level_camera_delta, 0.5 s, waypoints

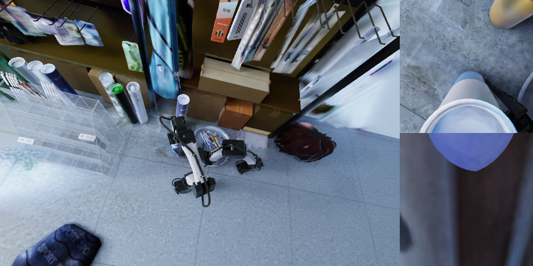R 0 1103 384, -87 7 48, 48 -4 88, 64. L -7 936 383, -17 91 38, 92 1 39, 66. Camera 1193, 13 91 40, 99 -14 0

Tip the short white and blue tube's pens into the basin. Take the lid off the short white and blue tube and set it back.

R501501500500500499481 L501513502511501503495
